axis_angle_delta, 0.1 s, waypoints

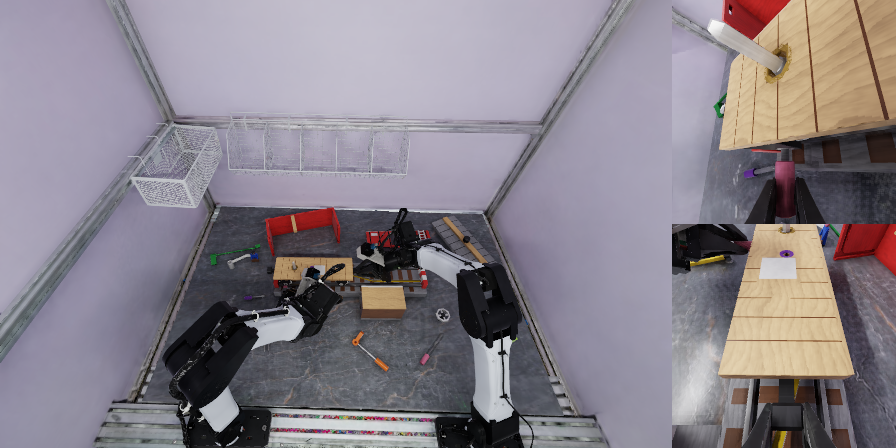R 414 -22 74, -2 85 -53, 100 3 0, 20. L 336 206 66, 70 50 -50, 1 -71 -70, 13. Camera -51 50 859, 64 1 -77, 3 -100 1

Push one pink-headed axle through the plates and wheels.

right rotation: -0.01 0.46 -0.89 0.5; gripper: 0.0
left position: -0.2 0.0 0.0; rotation: 0.07 -0.87 0.49 0.8; gripper: 0.0
